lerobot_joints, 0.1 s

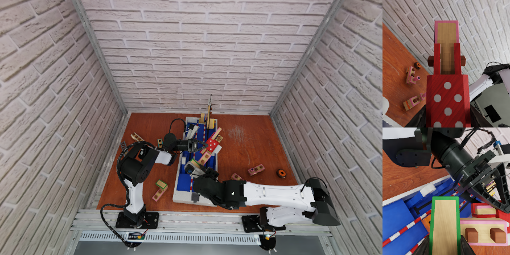R joints 76 78 56 -22 48 -3, 184 14 214, 81 35 -48, 58 -61 54, 31. L joints -27 111 49 77 65 -71, 309 -24 216, -5 -99 11, -52 12 84, 46. Camera -118 50 890, 63 1 -78, 2 -100 1
{"right_j1.pos": 75.7, "right_j2.pos": 77.9, "right_j3.pos": 55.6, "right_j4.pos": -22.3, "right_j5.pos": 47.7, "right_j6.pos": -2.7, "right_grip.pos": 34, "left_j1.pos": -27.3, "left_j2.pos": 111.4, "left_j3.pos": 49.4, "left_j4.pos": 77.2, "left_j5.pos": 65.2, "left_j6.pos": -71.0, "left_grip.pos": 50}

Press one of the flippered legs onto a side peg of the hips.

{"right_j1.pos": 75.8, "right_j2.pos": 77.5, "right_j3.pos": 55.5, "right_j4.pos": -21.9, "right_j5.pos": 47.5, "right_j6.pos": -2.4, "right_grip.pos": 0, "left_j1.pos": -27.1, "left_j2.pos": 110.9, "left_j3.pos": 48.6, "left_j4.pos": 74.9, "left_j5.pos": 66.8, "left_j6.pos": -73.5, "left_grip.pos": 0}
